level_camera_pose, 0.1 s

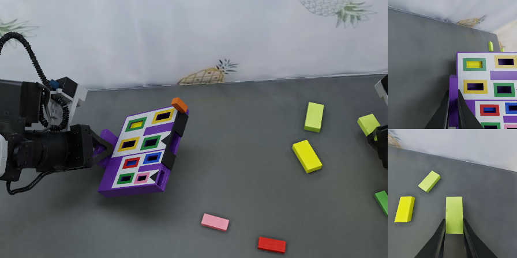R 325 760 524, -24 74 63, 94 0 35, 28. L -154 751 493, 62 66 43, 78 -58 -23, 12. Camera 808, 0 81 58, 100 0 0
R581690381476574563594500535028 L462688373562566543578442477012

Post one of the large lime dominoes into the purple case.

R574676379474576559590498543000 L462688373562566543578442477000
